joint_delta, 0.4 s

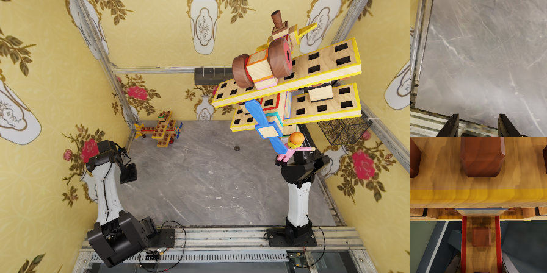R joints 20 120 150 86 -50 -18, 192 -95 703, -53 62 58, -34 -78 52, 31. L joints 28 67 64 -72 4 12, 207 403 191, 25 7 -97, 26 -97 0, 37. Camera -141 58 882, 65 1 -76, 0 -100 -2

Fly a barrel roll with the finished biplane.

R513477498399538486469 L500500500500500500499
